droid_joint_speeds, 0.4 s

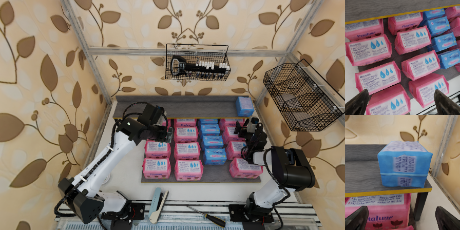R joints -8 97 29 61 -2 -1, 439 -360 143, 99 -9 -12, -9 -100 2, 92. L joints -32 77 83 -62 3 -18, 280 121 262, 46 -34 -82, -31 -93 21, 92. Camera -123 69 882, 64 1 -77, 1 -100 0

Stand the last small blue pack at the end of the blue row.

[0.00, 0.00, 0.00, 0.00, 0.01, 0.00, 0.00, 0.00, 0.00, 0.00, 0.00, 0.00, 0.00, 0.00]
